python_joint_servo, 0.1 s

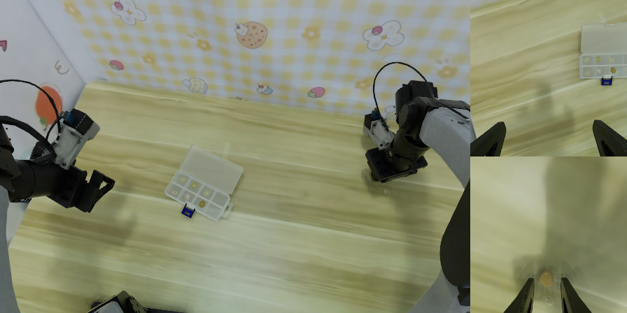R joints -3 114 77 -53 0 -25, 358 -251 18, -1 0 -100, 37 -93 0, 29. L joints 37 74 64 -65 24 56, 250 329 169, 43 -19 -88, -38 -92 1, 92. Camera 61 10 723, 40 9 -91, 11 -99 -5
right.servo_j([-0.057, 1.996, 1.347, -0.932, 0.002, -0.436])
right.gripper.move(0.029)
left.servo_j([0.639, 1.300, 1.116, -1.128, 0.419, 0.972])
left.gripper.move(0.092)

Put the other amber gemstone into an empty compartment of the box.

right.servo_j([-0.064, 1.998, 1.349, -0.934, -0.006, -0.458])
right.gripper.move(0.003)
